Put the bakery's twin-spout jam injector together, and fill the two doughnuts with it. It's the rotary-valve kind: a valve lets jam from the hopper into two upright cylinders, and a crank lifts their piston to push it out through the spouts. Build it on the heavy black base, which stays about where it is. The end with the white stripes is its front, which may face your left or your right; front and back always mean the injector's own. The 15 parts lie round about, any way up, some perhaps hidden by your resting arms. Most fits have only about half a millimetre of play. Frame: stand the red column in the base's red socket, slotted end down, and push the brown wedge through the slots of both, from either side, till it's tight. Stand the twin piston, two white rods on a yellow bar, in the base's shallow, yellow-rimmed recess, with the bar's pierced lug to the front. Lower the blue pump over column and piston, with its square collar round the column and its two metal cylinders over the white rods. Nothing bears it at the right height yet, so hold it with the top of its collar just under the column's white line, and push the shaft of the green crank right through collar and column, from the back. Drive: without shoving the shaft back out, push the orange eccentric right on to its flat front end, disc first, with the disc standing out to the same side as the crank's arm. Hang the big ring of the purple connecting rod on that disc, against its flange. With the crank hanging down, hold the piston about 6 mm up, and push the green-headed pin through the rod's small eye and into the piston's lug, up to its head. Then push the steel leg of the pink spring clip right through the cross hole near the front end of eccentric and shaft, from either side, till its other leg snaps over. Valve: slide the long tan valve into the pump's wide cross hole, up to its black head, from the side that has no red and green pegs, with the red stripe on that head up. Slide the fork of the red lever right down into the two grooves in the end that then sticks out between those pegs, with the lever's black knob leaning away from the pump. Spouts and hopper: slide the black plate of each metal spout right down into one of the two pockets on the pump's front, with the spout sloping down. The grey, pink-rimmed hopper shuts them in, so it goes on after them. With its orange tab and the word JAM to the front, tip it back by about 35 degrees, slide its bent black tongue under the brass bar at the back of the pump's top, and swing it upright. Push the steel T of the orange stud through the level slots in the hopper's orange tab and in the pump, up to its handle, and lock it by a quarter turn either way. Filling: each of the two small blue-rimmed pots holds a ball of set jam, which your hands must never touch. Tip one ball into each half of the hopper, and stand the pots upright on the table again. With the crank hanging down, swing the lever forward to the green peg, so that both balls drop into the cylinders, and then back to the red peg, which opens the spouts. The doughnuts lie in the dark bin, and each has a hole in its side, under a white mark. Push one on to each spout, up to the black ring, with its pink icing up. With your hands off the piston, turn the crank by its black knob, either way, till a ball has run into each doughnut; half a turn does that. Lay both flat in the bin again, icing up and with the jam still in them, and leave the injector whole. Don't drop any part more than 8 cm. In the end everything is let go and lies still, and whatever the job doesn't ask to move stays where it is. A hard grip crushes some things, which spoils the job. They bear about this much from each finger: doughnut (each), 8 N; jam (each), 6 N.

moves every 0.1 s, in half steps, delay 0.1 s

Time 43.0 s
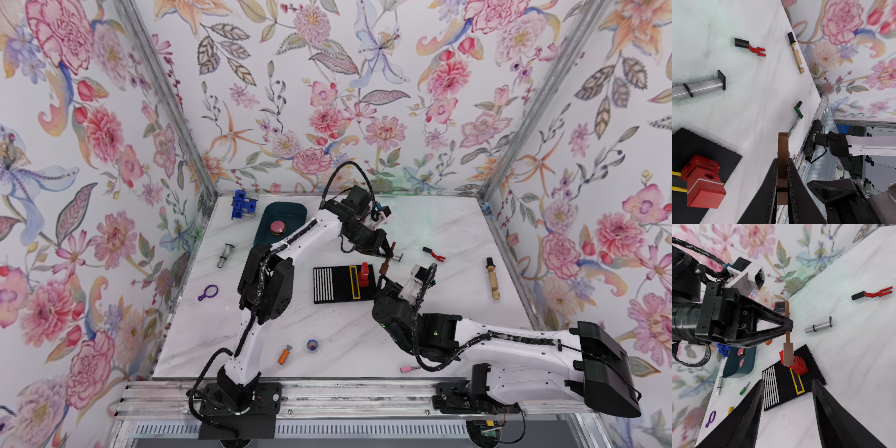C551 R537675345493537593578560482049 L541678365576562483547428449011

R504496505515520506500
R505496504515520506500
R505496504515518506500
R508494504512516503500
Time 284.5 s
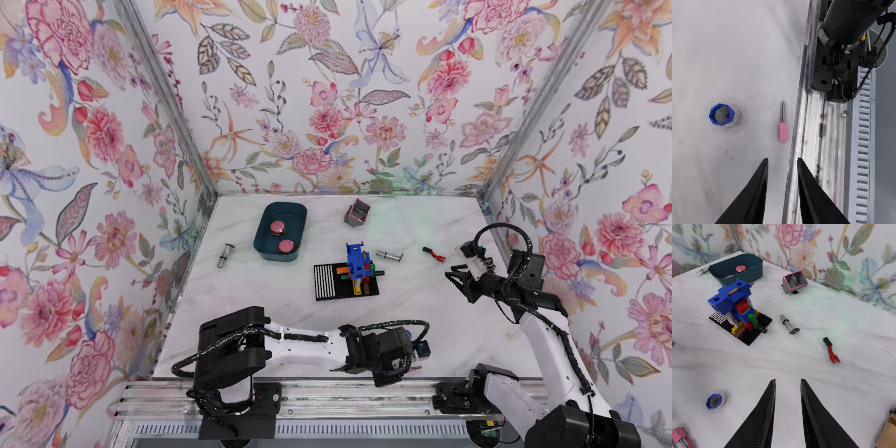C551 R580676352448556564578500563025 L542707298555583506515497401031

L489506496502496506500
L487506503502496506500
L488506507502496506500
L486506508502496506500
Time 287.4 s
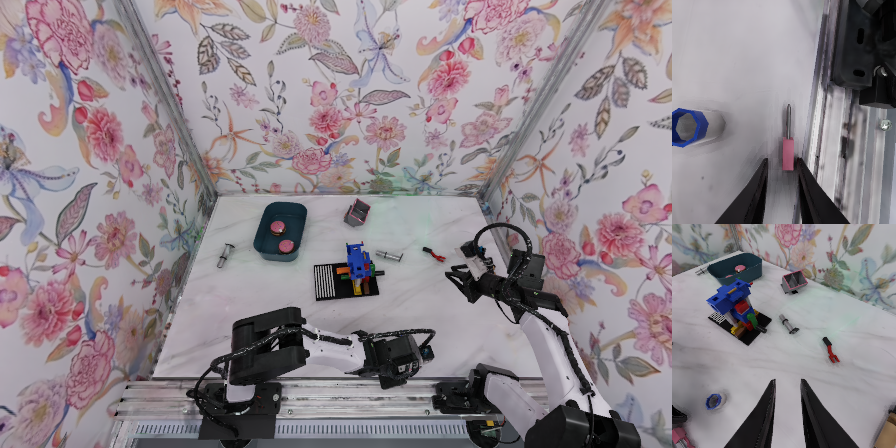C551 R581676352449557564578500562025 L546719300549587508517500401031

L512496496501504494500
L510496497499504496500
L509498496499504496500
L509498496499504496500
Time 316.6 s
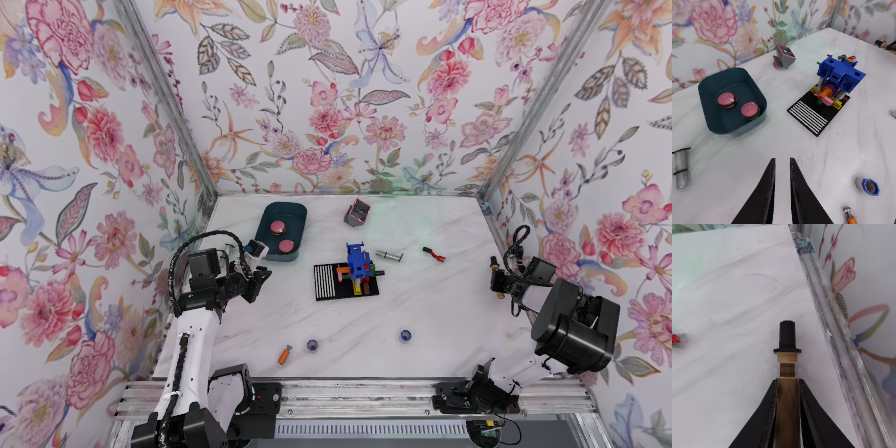C551 R636712371511569571599501483021 L454677352551557564578500438016

R500494503
R498500501
hold
hold
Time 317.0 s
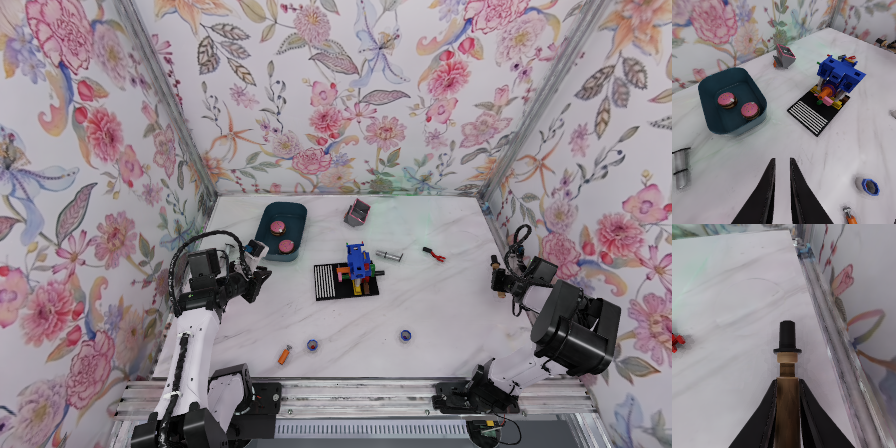C551 R636711371511569572599501484021 L454677352551557564578500438016

R488488514505492494490 L518478514498506494536
R478478527510482490490 L537458525494512489536
R473470533513476487490 L545442533493514488520
R468460540518474484490 L555434536492516483500
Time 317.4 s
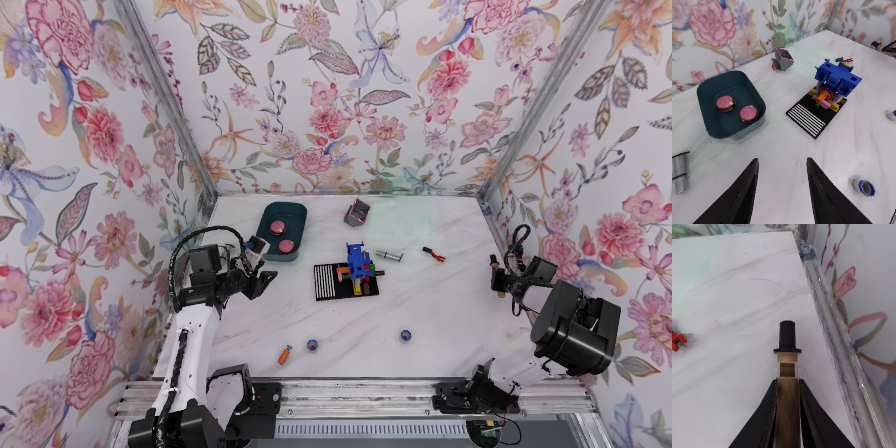C551 R635710373508568573599499489021 L457672355555557561576497435051

R467456543521472481490 L560440532488516481500
R466454544523472480490 L566434530488518481500
R475462534519478485490 L551452521491514484500
R473460533519478485490 L555456519488514484500
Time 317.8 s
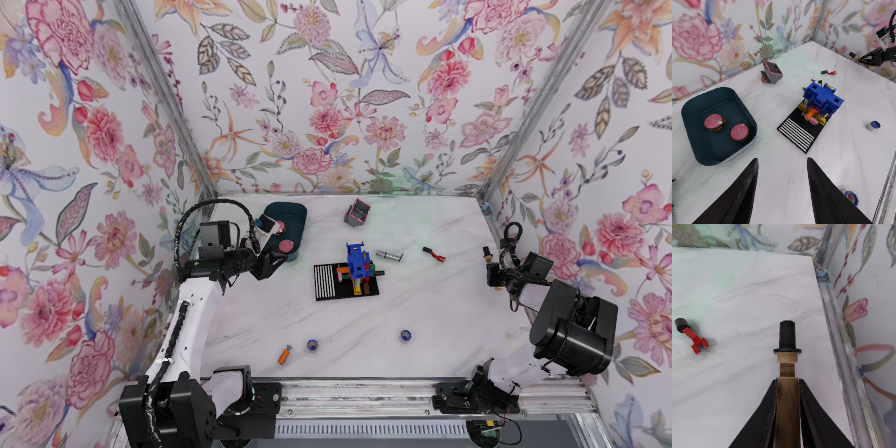C551 R630706378503561579600493502021 L466663361563555555570490429051

R471458535521478484490 L561456517487514483500
R464452538522474483490 L575446526485518481500
R471458532519480485490 L557456519488514484500
R472456529521480484490 L561460517486514485500
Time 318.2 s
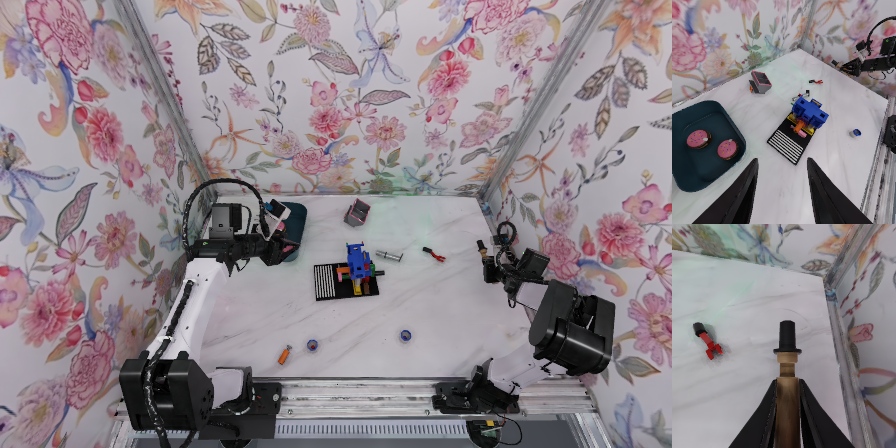C551 R626702381498556583598487512021 L474656366570554548564483425051

R469454529522478483490 L565462513483516485500
R461452532524474482490 L582456518482520483500
R468460527519480485490 L564466511486516485500
R467458525521480484490 L566470507485516487500
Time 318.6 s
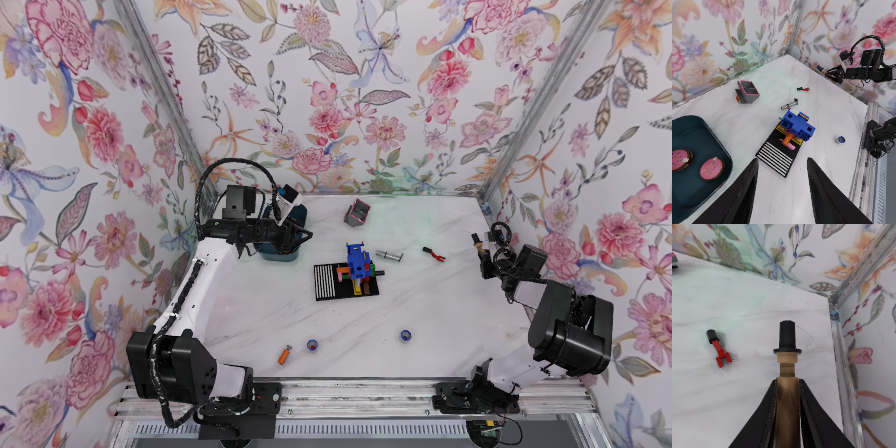C551 R621698384492550586596480520021 L484651369576552539557475422051

R467454525522480483490 L572470505483516488500
R461450528524476482490 L588462510482520486500
R467456523521480484490 L569472505486516488500
R466456521521480484490 L567478499483514488500
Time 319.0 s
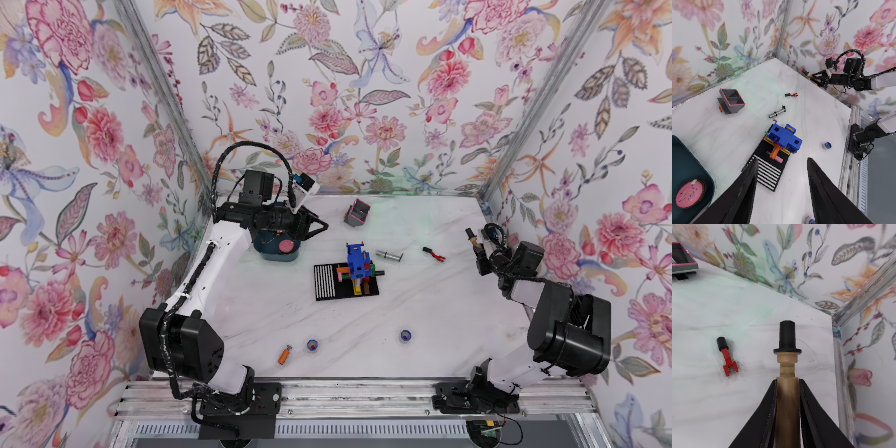C551 R617693387487544589592472528021 L495646372581551530550468419051

R463454521522480483490 L573478497482516489500
R457450523524476482490 L592472498480520487500
R465456519522482486490 L574480499483516491500
R465454517523482485490 L571488491481516492500
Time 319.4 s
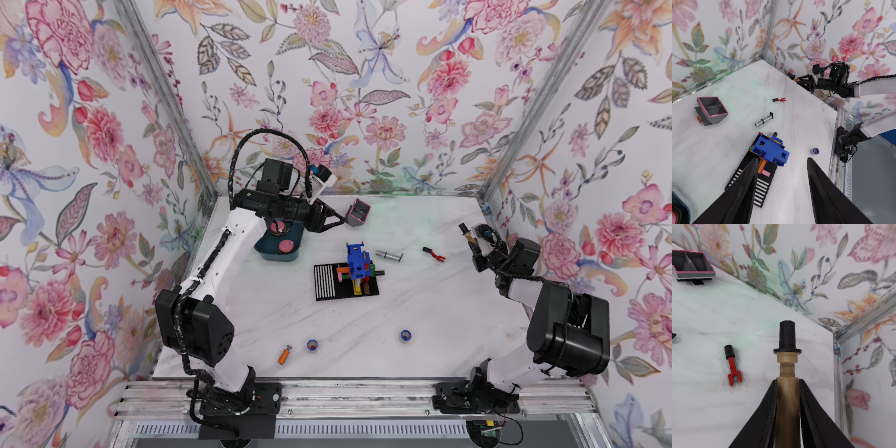C551 R612689390480538590586463534021 L506642372585549521542461418051

R464454515523480485490 L574488489478516491500
R455450514527478482490 L590482486478520491500
R463458514522482486490 L575490486481516492500
R454450512527478482490 L572494483480516493500
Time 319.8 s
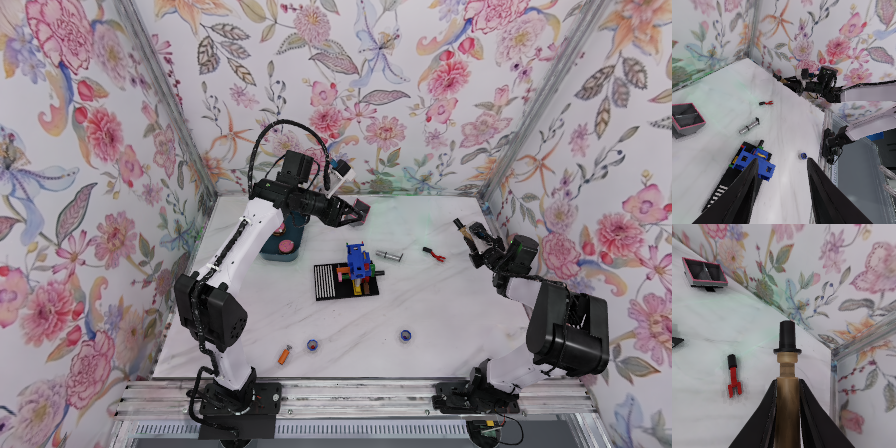C551 R607685391474532591580455539021 L518639372587547511535454418051

R444442512530474480490 L574496479478516494500
R453448511527478482490 L562494485484514495500
R449442509531476481490 L543502484486510495500
R445440507534474479490 L517506489490506497500
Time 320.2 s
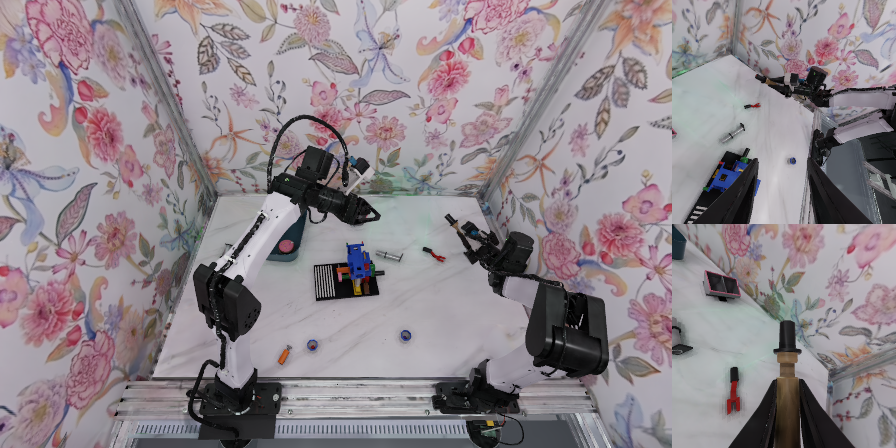C551 R600679392466525591572445542021 L526638369589546503529449419051

R432434504539470475490 L508504494493504498500
R426428501542466473490 L508504497496504498500
R425426497545468473490 L508504497496504498500
R427426493545468473490 L506504498
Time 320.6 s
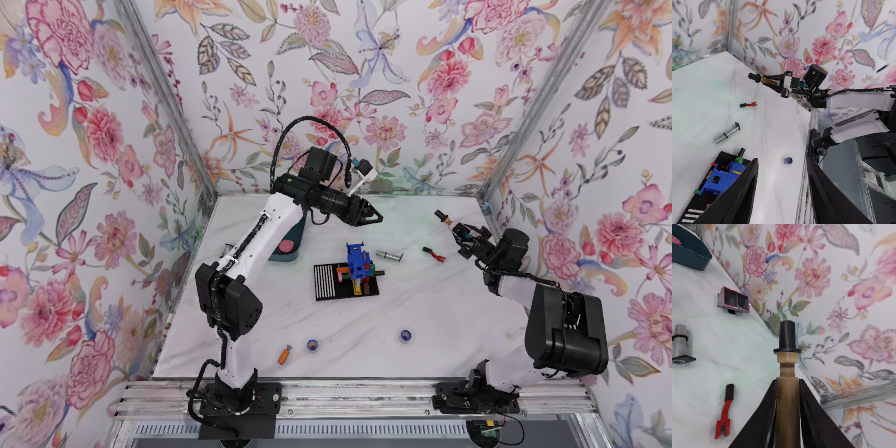C551 R590672393454515587558431543021 L527638369589546501528447420051

R426430489546470475490 L506504501
R428430485546470475490 L504502502
R428432482546470475490
R430434478549472475490
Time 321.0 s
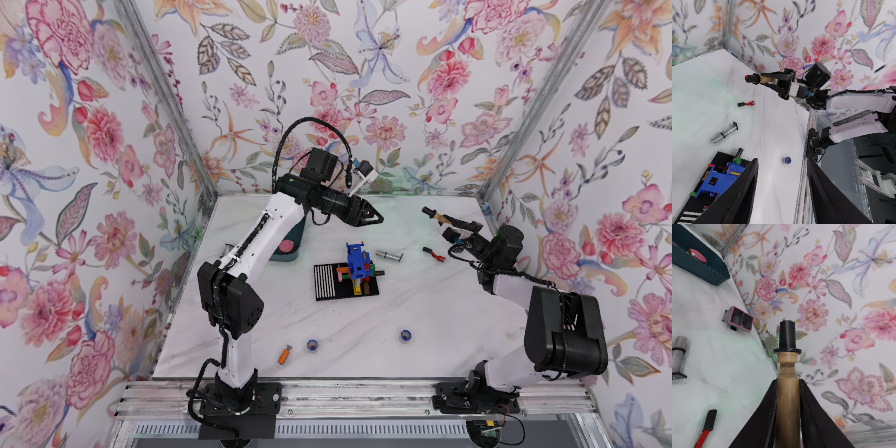C551 R579664391441505580542417536021 L527639369589546500528446421051

R429434473550472477490 L499496498
R431438469549472478490
R433440465549474478490
R435440464550474480490
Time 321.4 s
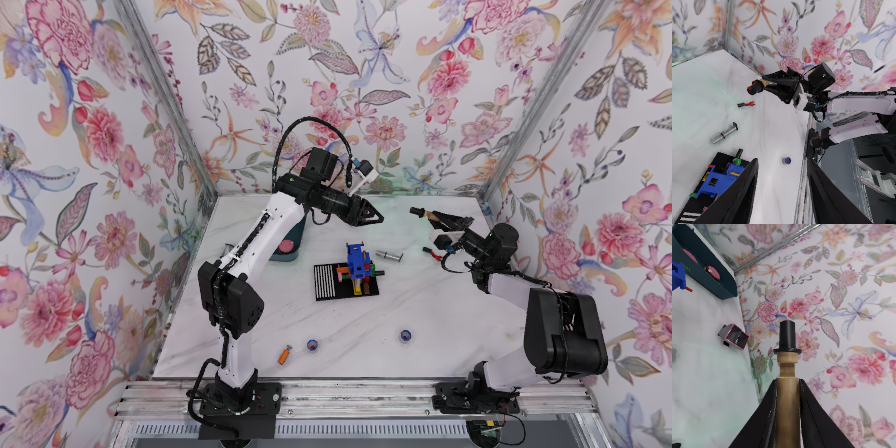C551 R569657387429496570528407523021 L527639369589545500527446421051

R435442461550476480490
R440448460549476482490
R457460470537484486490
R464464472534488489490
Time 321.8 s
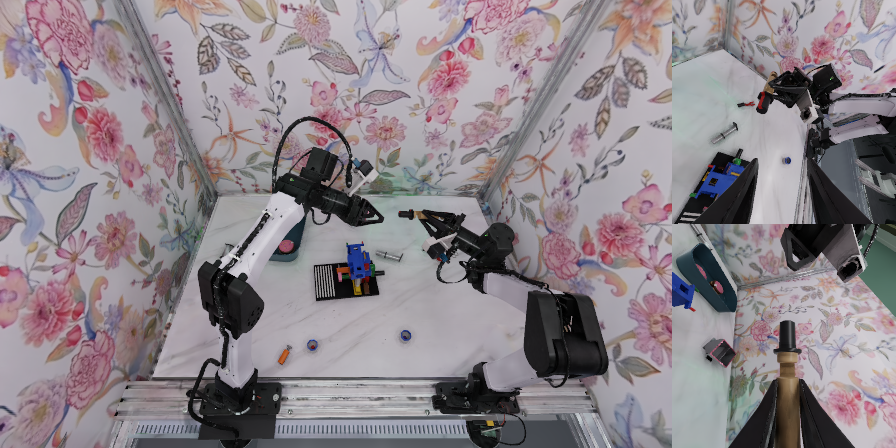C551 R559650381419489557517402505021 L527639369589545500527446421051

R468468474531490491490
R468470474530490493490
R473474478525492493490
R479478483521494494490
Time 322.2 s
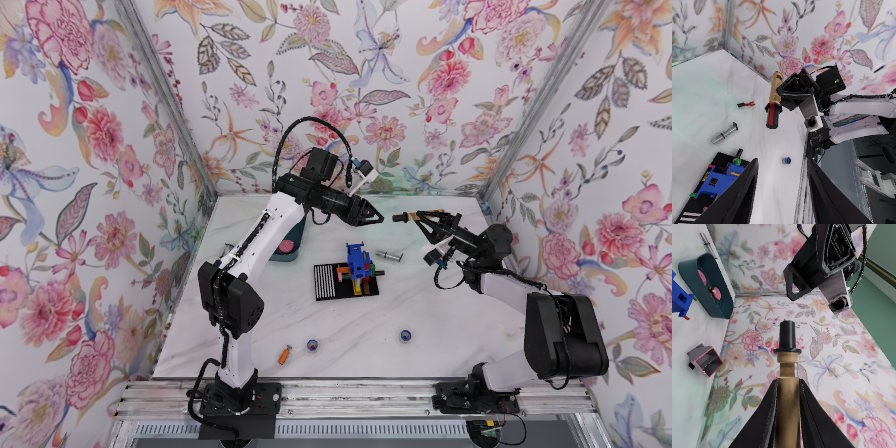C551 R555647378415486550512401493021 L527639369589545500527446421051

R482480486518494497490
R483480488516496498490
R483484488514496499490
R482486489514496499490
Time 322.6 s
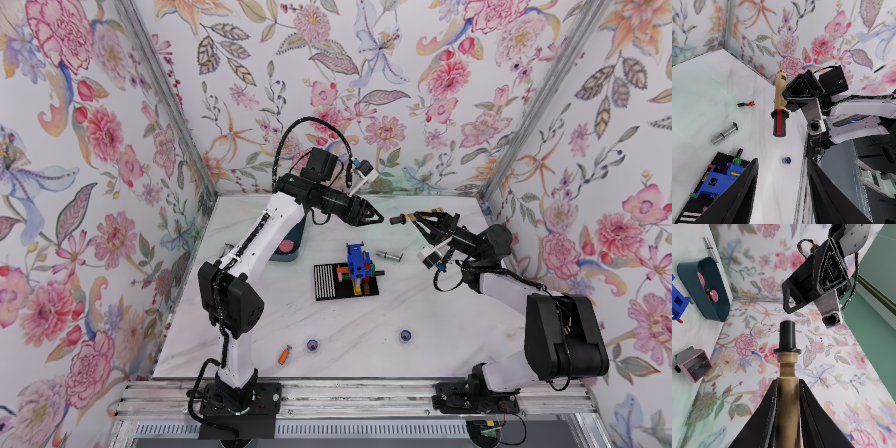C551 R553645375412485545510402486021 L527639369589545500528446421051

R483484488514496499490
R487488493510498500490
R492490499506500501490
R496492501
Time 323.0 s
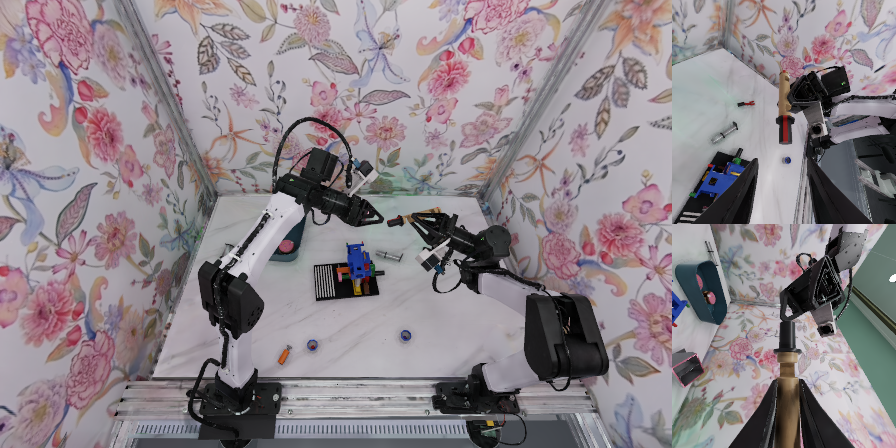C551 R551644373411484542509402481021 L527639369589546500528446421051

R497494502
R497496502
R497496502
R498496504
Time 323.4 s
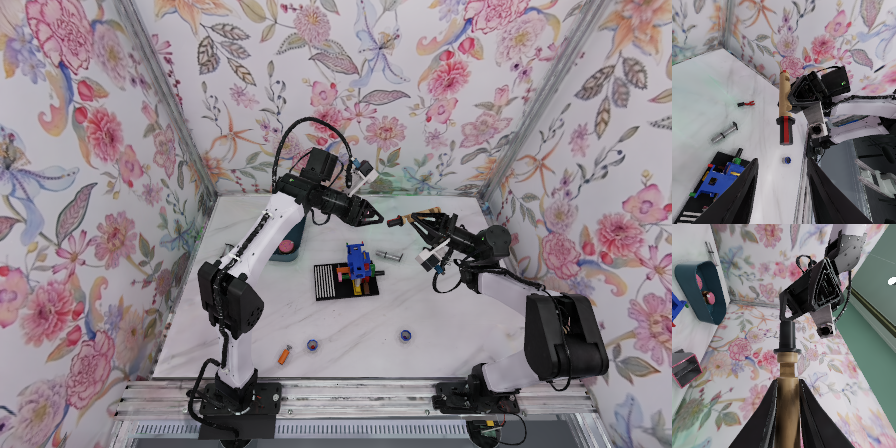C551 R550644373410483541509402480021 L527639369589545500527446421051

R499496506
R502498506
R502498506
R502498503
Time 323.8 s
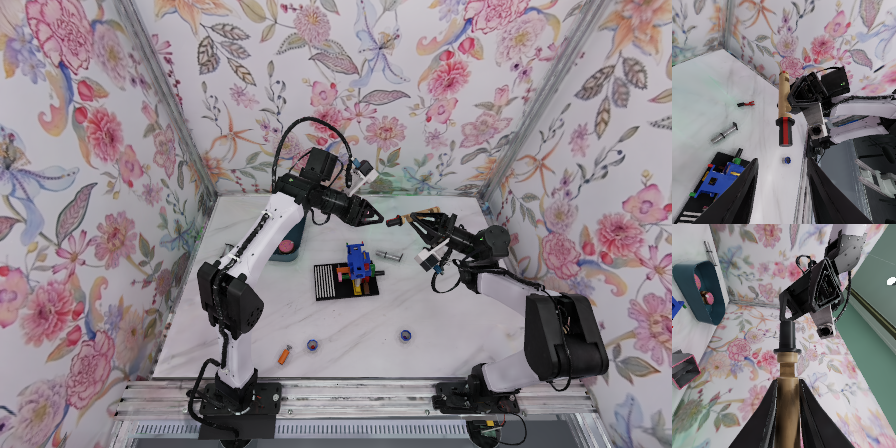C551 R550643373411483542509403480021 L527639369589545500527446421051

hold
hold
hold
hold
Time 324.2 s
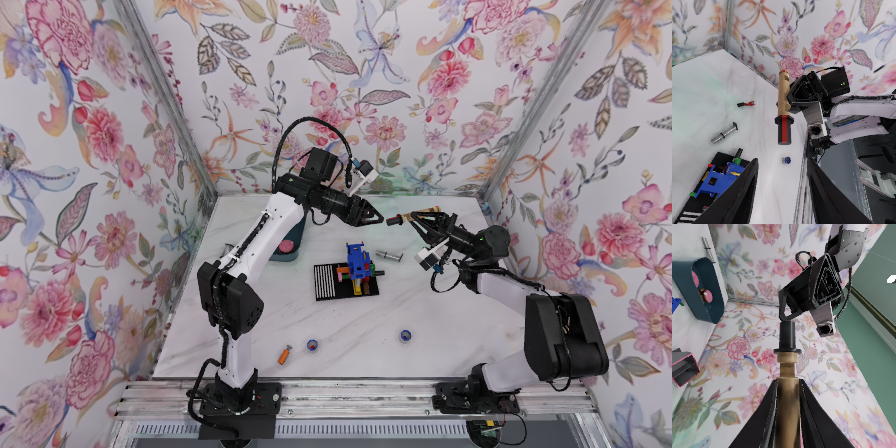C551 R550643374411482543510403480021 L527639369589545500527446420051

L514504502
L527508502502500499500
L538512504503498500500
L544518504
L534516509
L530520513
